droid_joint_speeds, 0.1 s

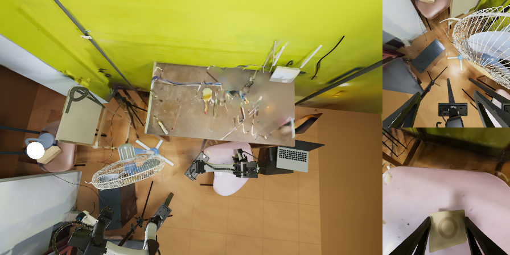R joints -144 157 90 -42 -29 -113, -235 -498 -179, 50 -24 -83, -56 -82 -11, 61. L joints 14 77 97 -85 6 11, 269 279 309, 44 1 -90, 3 -100 0, 93. Camera 73 -265 1254, 11 -14 -98, -80 -60 0

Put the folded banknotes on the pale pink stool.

[0.00, 0.27, 0.17, 0.11, 0.01, 0.01, 0.37, 0.00, 0.00, 0.00, 0.00, 0.00, 0.00, 0.00]
